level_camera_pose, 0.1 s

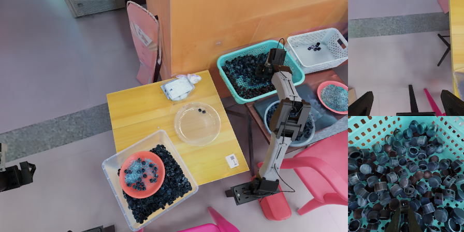R 478 916 640, 19 80 57, 95 0 -31, 11. L -515 694 92, -12 89 43, 97 0 25, 92. Camera 966, 0 92 39, 100 0 0
R620729410519580557595500469011 L371673273488589543597500525092

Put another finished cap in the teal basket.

R618726412518578560596501471000
